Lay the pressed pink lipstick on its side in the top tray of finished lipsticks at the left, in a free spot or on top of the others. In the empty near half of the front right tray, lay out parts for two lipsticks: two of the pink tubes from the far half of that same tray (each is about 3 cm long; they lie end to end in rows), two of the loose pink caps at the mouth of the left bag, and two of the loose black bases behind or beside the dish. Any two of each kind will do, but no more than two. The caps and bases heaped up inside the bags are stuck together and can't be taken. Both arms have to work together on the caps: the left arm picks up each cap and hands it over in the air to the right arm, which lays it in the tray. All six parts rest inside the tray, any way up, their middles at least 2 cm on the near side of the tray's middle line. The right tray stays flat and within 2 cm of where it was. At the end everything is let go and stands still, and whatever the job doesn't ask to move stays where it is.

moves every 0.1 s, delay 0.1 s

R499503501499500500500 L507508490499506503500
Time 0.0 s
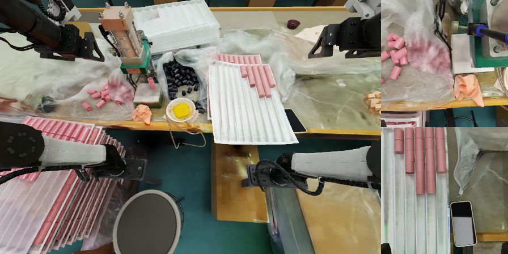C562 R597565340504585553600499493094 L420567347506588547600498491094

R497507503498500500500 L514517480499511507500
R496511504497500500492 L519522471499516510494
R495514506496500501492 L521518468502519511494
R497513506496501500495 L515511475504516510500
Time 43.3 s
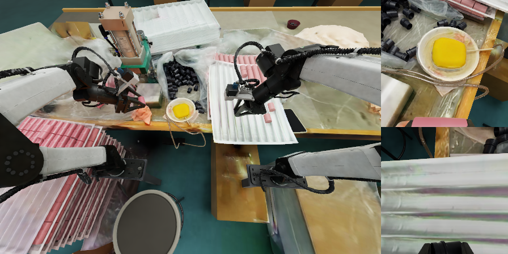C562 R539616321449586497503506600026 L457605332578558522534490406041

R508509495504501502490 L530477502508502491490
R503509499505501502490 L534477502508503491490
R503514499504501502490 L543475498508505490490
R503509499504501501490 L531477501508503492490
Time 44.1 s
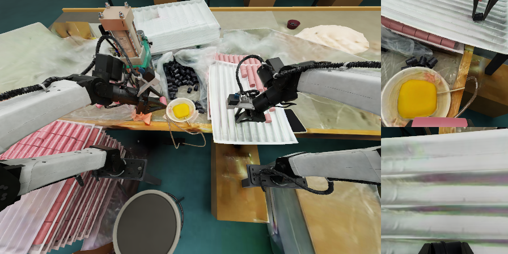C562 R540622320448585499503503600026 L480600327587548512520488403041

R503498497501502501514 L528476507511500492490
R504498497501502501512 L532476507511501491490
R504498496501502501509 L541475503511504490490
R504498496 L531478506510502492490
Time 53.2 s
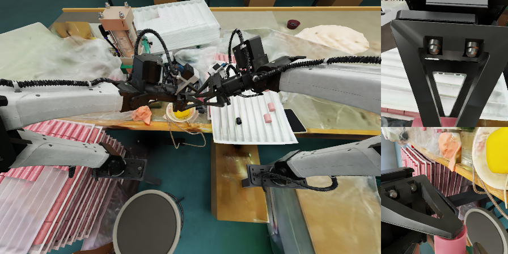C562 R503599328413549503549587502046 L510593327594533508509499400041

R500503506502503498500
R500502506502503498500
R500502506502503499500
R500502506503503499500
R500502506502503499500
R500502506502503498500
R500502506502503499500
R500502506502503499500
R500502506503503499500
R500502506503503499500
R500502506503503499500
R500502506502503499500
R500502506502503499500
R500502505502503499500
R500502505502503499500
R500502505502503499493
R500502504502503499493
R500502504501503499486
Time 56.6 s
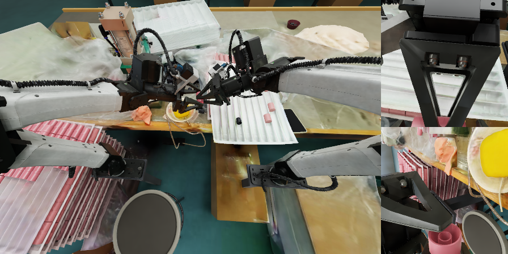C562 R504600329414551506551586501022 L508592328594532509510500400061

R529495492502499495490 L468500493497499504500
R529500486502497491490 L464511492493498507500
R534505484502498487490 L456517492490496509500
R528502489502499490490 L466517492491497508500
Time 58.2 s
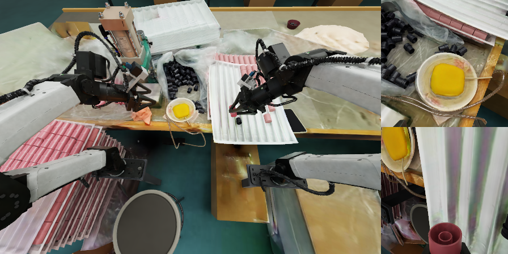C562 R537612322445583508584555498022 L462599336577555534544495410058

R526493493503500487490 L474508492490498504500
R528494493502500486490 L470510494489497504500
R532495491502500484490 L461510498489494505500
R526494492501500487490 L473508496491496504500
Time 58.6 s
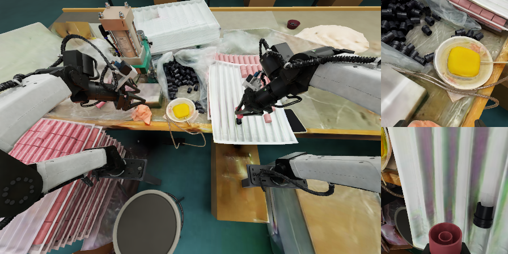C562 R544613321456589510590544498022 L451601338570560538551494414058

R527494492501500486490 L474508494490497504494
R529494492501500485490 L470509495490496505494
R533494491502501483490 L461510498489493505500
R527493492502501487490 L472508495490495504500
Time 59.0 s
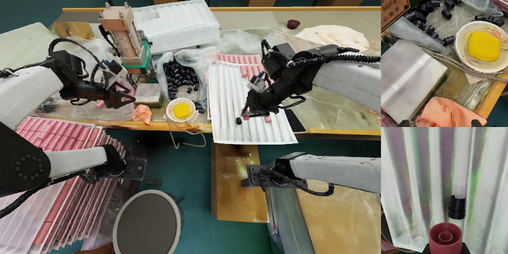C562 R551614320470595510595531497022 L437603342562566543560496420053

R526493492501501486490 L474508494489496503500
R525495492500501485490 L471508495489496503500
R527497491500501482490 L463510497488493504500
R522495492500500486490 L473509494489495502500
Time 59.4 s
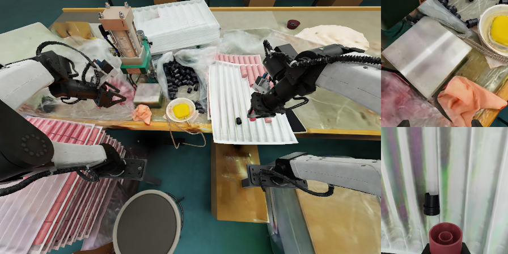C562 R557614319480597512598520496022 L428605344555571544565496424053

R520502492500500487490 L475508493490496502500
R519510492500501487490 L471508494489495502500
R520518491500501486490 L463509497489493503500
R517517490499502489490 L474508495489495501500
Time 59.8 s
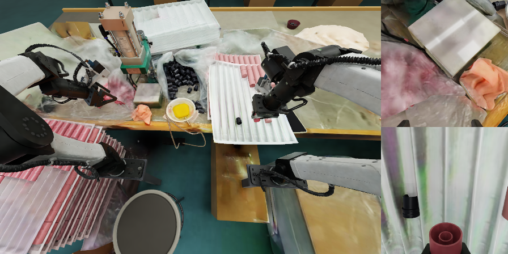C562 R562617317493599512600507497022 L414608346546576546572498431053

R513515495500502493490 L475509494489496501500
R508513499502502496490 L472509495489495501500
R507517498501502497490 L463510496489493502500
R506513497500502497490 L474509494490495500500
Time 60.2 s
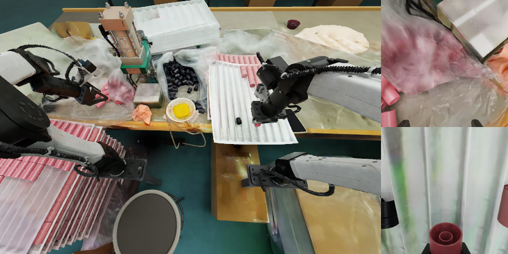C562 R564623317498599511600503496022 L403610348538581546577499437053

R505506498501501497490 L475509494490495500500
R505502499 L472510496490494501500
R505502497 L463511498490492502500
R506502495499502497490 L473510496491494500500
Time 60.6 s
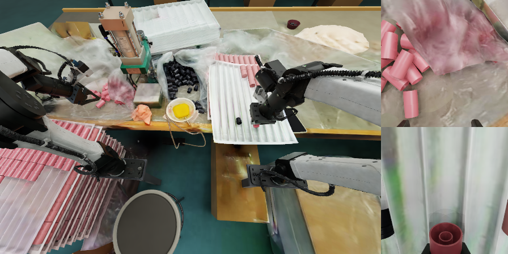C562 R564624317498599513600503496022 L394612350532584545581500441053

R506502494498502497514 L474515499491493501495
R506501494498501497511 L472519503491492502495
R506501494498501497507 L473520504491492502500
R506500494498501497500 L483526506492492501500
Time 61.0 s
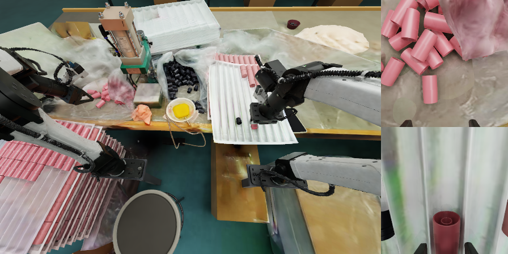C562 R564624318498599514600503496033 L384616351525587542584501446049

R506500494498501497500 L495531507493494500500
R506485494498501497500 L501526504494495498500
R506470494498501497500 L506523499494497496500
R496461500501503498500 L508517495494498495500
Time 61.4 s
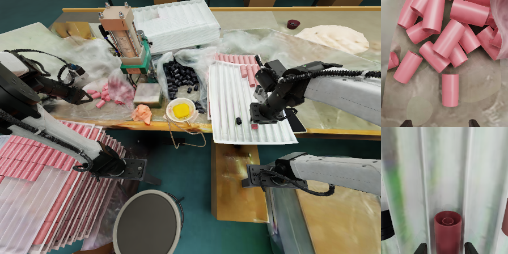C562 R563622318498599514600503496033 L379621355519589542587505451049

R486458503503504498500 L508514494494498495500
R484467501502505497500 L509514492493499495500
R480480503502508496500 L510514491493499494500
R477489507503511496500 L511514491493499494500
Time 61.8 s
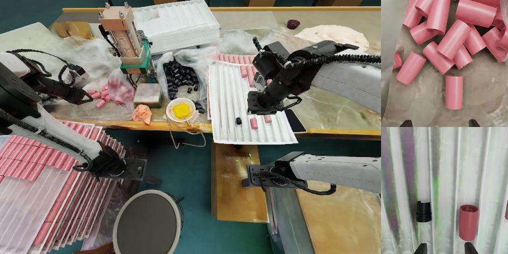C562 R556611322495598520600505497033 L379621355517588543588506452049

R473493510504512496500 L511514491493499494500
R470491516507514497504 L511513491493499494500
R469490522510515498500 L511513492493500494500
R467489525512514499500 L510513492493500494500
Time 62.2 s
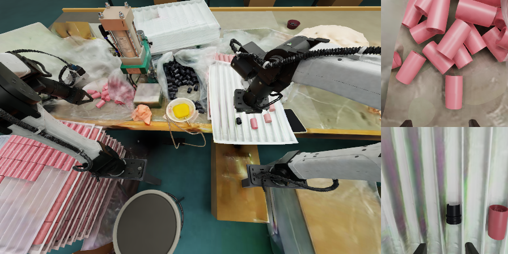C562 R545611323499598522600503491034 L379622355517589543588506453049

R467489527513514499500 L510513492493500494500
R466489528513514499500 L511513492493500494500
R467489529514514499500 L511513492493500494500
R468491530514514499505 L510513492493500494500
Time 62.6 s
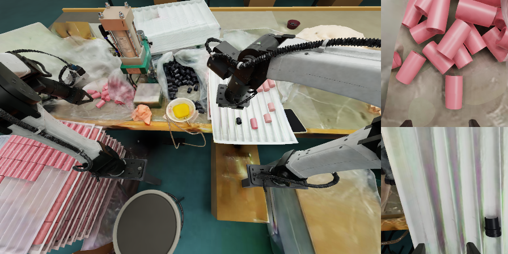C562 R531609330502595532598504481036 L379622355517589543588506453049

R469492531515514499505 L510513492493500494500
R469492532515514499500 L511513492493500494500
R470494534513512499500 L510513492493500494500
R471495535511510499500 L510513492493500494500
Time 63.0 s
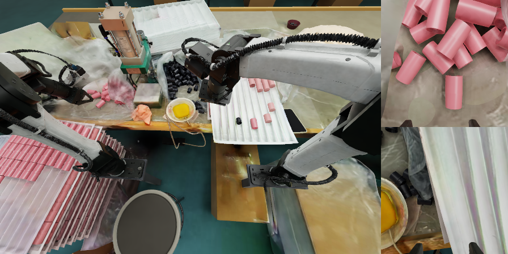C562 R520609337505591541596506474040 L379622355517589543588506453049

R472497536509508499500 L510513492493500494500
R475500537507507498500 L511513492493500494500
R476502537506505498500 L511513492493500494500
R478504537505504497500 L510511492494500495500
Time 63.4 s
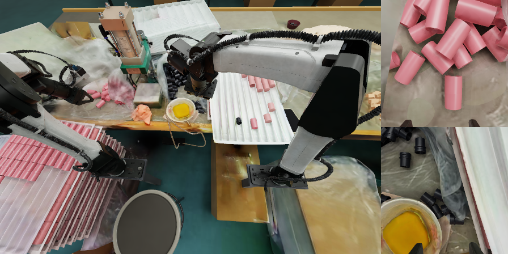C562 R507611349506588547594510468040 L379623355518589542588505452049

R482507538505504497500 L509509492495499495500
R485509539504504497500 L508509492495499495500
R489511539503504496500 L509508492495499495500
R494514539503504495500 L509508492494499495500
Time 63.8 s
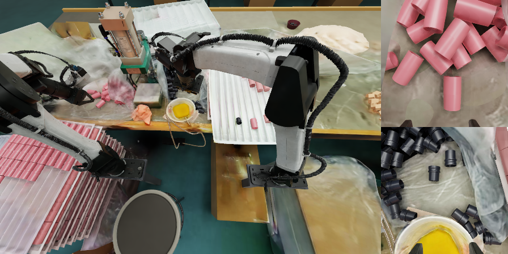C562 R498614358505587549594513468040 L379623355518589542588505452049

R499515533503504494500 L509509492494499495500
R503516526502503494500 L509508492495500495500
R505513522502503494500 L509508492495500496500
R507508517502502494500 L509508492495500496500
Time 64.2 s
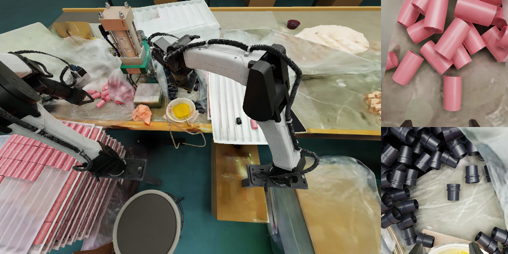C562 R493619366506586550593514465040 L379623355518589542588504453049

R511508514502502494500 L509508492495500496500
R513509511502502494500 L509508492495500495500
R513510511502502494500 L509508492495500495500
R513513511502501494500 L508508493495500496500
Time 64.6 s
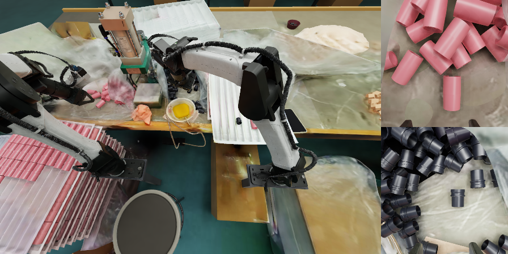C562 R492620369506585552592515465040 L379623355518589542588504453049

R513517511501501494500 L507507494495500496500
R514519510500501493500 L507507494496500496500
R514520510500501493500 L507507494496500496500
R514517508500501493500 L507507493496500496500
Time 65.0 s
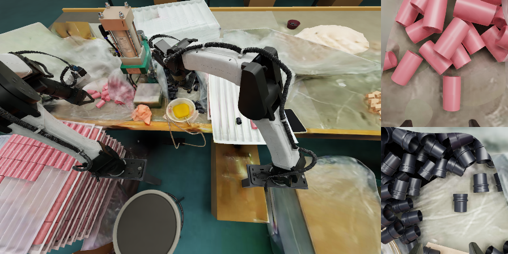C562 R492622370506585552592516464040 L379623355518589542588504452049

R514514506500501493500 L507507494496500496500
R514512506500501493500 L507507494496500496500
R514512505500501493500 L507507494496500496500
R514512505500501493500 L507507494496500496500
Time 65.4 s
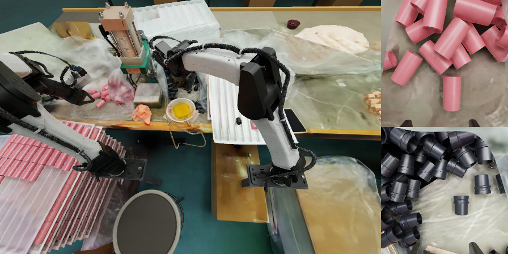C562 R492623371506585552592516464040 L379623355518589542588504452049

R514512505500501493500 L507507494496500496500
R514511505500501493500 L507506494496500496500
R514511505500501493500 L506504494496500497500
R515511505500501493500 L505502496497500498500
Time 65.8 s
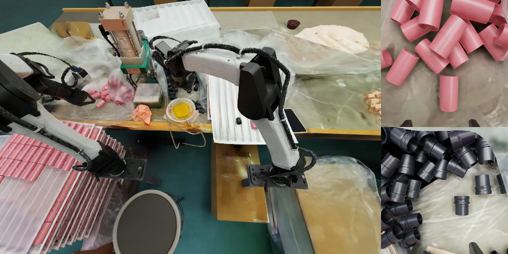C562 R492623371506585553592516464040 L380624354520589540588502452049

R515511505500501493500 L503501497
R515511504500501493500 L502501497
R514509505500501493500 L502501497
R514508505500501493500 L502501497
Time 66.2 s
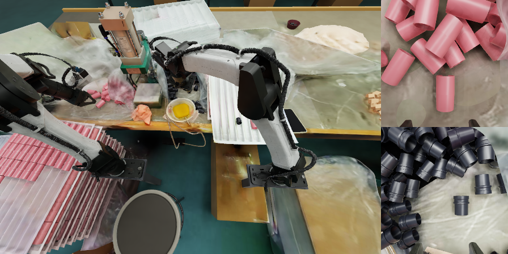C562 R492624371506585552592516464040 L381624354521590539588501452049

R514508505500501493500 L502501497
R514508505500501493500 L502501497
R514508505500501493500 L502501497
R514508505500501493500 L501501498
R514508505500501493500
R513507504500501494500
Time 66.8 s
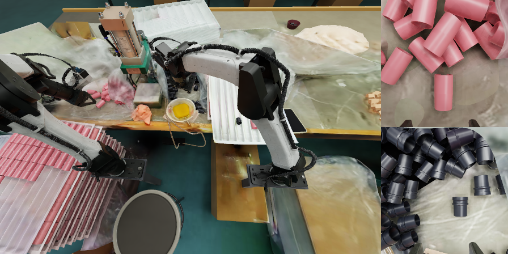C562 R493624371507585553592514464040 L381625353521590538588500452049

R510506502499500495500
R506503500499500497500
R504503498499499497500
R503503497
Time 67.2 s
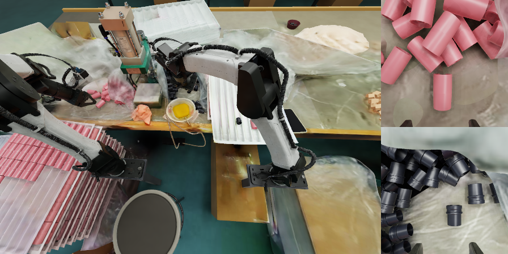C562 R495625373510584553592513463040 L381625353521590538588499452049

R503503497
R503503497
R506513501 L501510503
R509521505 L503520506
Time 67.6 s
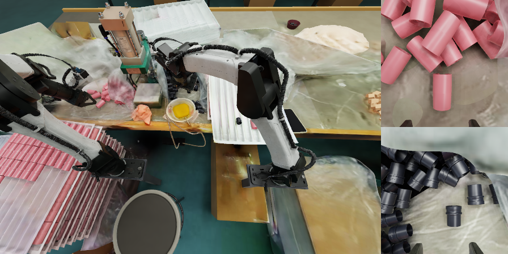C562 R495625373510584553593512464040 L381625353522590538588499452049

R509521506 L503521506501501500500
R505519509 L500520509
R500516510 L496514513504500503500
R497515508 L496513514505500504500
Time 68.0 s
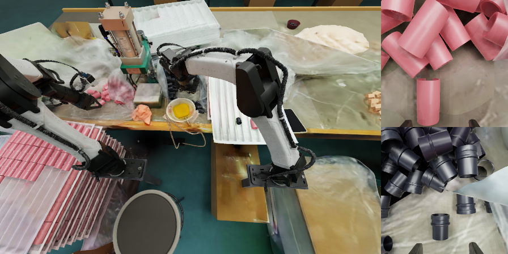C562 R499632374513585552593508463040 L384632353525591534587494452049

R497512506 L497510512504500503500
R497511505 L496508511504500503500
R497510505 L495507511504500503500
R497510504 L496508511504500503500
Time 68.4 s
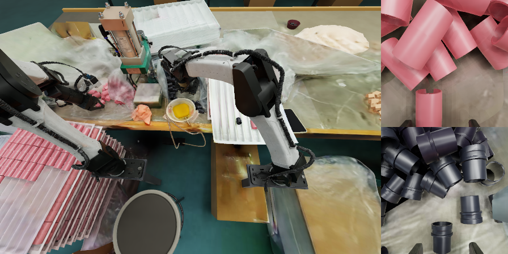C562 R499635376512584552593509464040 L384635355524590535587495452049

R498512504 L498509510503500503500
R498512504 L498509510503500503500
R498510503 L497506509503500503500
R498507502 L495504508503500502500
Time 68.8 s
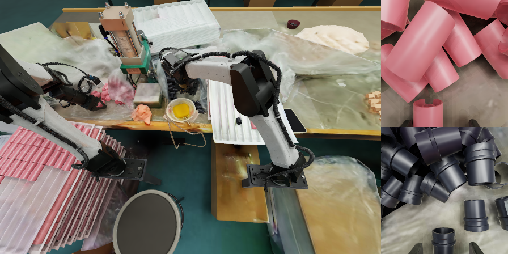C562 R499638377512584553593509464040 L385638356524591535587496451049

R498505501 L495502506503500502500
R498503501 L495502506503500502500
R498504501 L495502506503500502500
R498504501 L495502506503500502500
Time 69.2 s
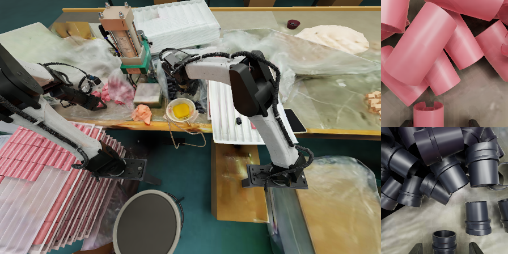C562 R499638377512584553593509464040 L385638356524590535587496451049

R498504501 L495502506503500502500
R498503501 L495502506503500502500
R498502501 L496501505503500502500
R498502501 L498501503
R498502501
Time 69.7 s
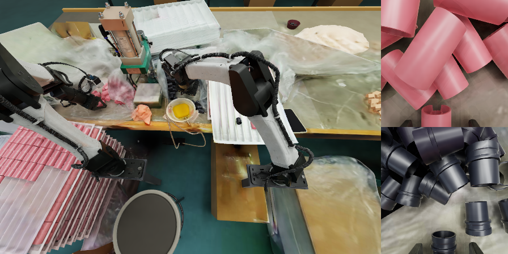C562 R499638377512584553593509464040 L384638358522590538587499451048

R498502501
R498502501
R498502501
R498502500 L501501498
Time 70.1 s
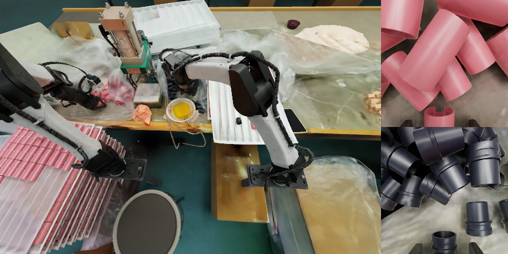C562 R499638377512584553593509464040 L384638358522590538587499451048

R499502500 L501501498
R499502499 L501501498
R499502499 L501501498
R499502498 L501501498
R499502499 L501501498
R499502498 L501501498
R499502498 L501501498
R499502498 L501501498
R499502499 L501501498
R499501499 L501501498
R499501499 L501501498
R499502499499500501493 L501501498499500500493
R499501499499500501493 L501501498499500499493
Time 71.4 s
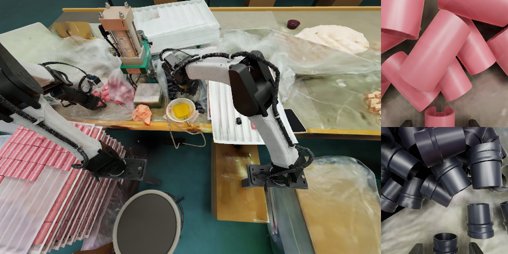C562 R498638377512584553593510464039 L384638358522590538587500451047

R499501499499500501486 L501501497499500499486
R499501498499500501486 L502501497499500499486
R498501498499500501486 L502501497499500499486
R499501498499500501487 L501501497499500499486
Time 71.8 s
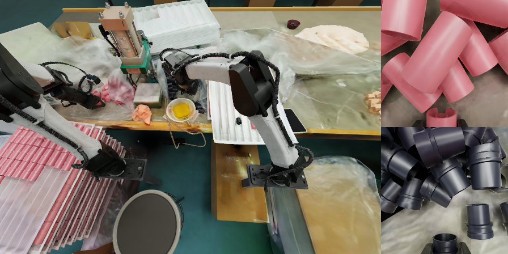C562 R499638378512584553593510464021 L384638359522590539587500451029

R499501498499500501489 L502501496498500499486
R498501498499500501490 L501501496498500499488
R499501498499500501493 L501501496498500499488
R499501498499500501493 L501500497498500500493
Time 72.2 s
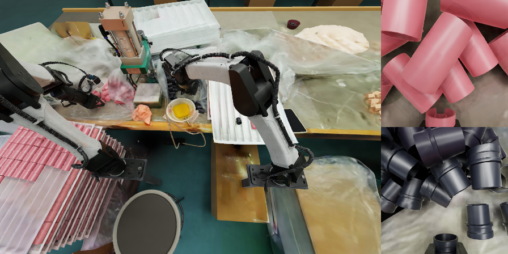C562 R499638378512584553593510464018 L384638359522589539587500451020

R499501498 L501500497499500500493
R498485498 L498486493499500500493
R499469498 L496471489
R498446498 L506456482498499496490
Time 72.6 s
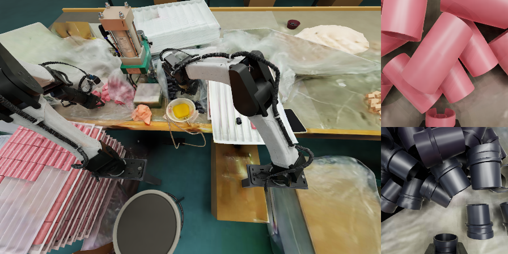C562 R499638377512584553593509464018 L384638359522590539587500451020

R498426499 L515441476497498493490
R505427492 L526442477499497491490
R515440482 L536453478499496488490
R525451473495499497490 L545467477498495485490
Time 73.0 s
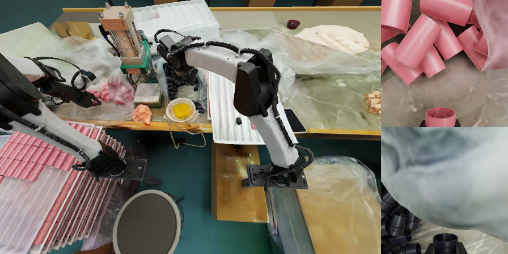C562 R497622379510583555592513464018 L387628353525590536588494453020

R519455478497499499490 L537479481497496486490
R523452476 L541481481497497485490
R527454472500498502490 L543478483498496485490
R532454467 L550476479498495484490
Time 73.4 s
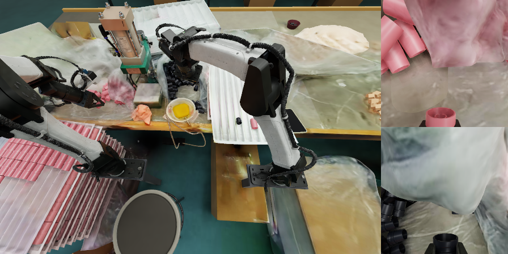C562 R503616374514585552593507464018 L396625348534588533589482457020

R521457478502498504490 L540477484499496487490
R521462478503497504490 L539477485499496486490
R525471475502496504490 L542478484498495485490
R532476469501495503490 L549477480497495483490
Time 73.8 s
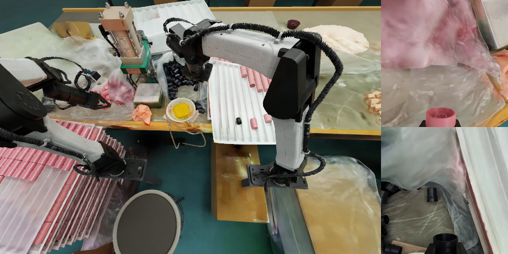C562 R512610366515585550594504465018 L407622344541585532588472461020

R520472481503496505490 L539477484499496486490
R518472483505494506490 L539477485499496486490
R520478482505491505490 L542478484498495485490
R529485473503489503490 L550477481497495483490
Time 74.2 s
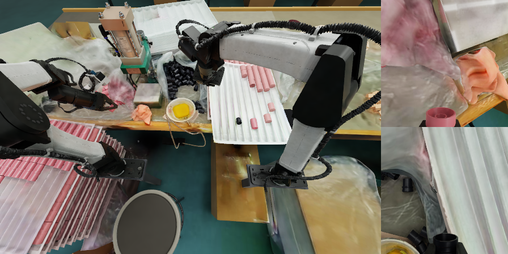C562 R521608358515585550595502469018 L417619340549581532586462465020

R519481482504492504490 L538478485498496486490
R517480485505492505490 L537477485498495486490
R518485483505491505490 L540478484497494485490
R527492476503490503490 L548477481497495483490
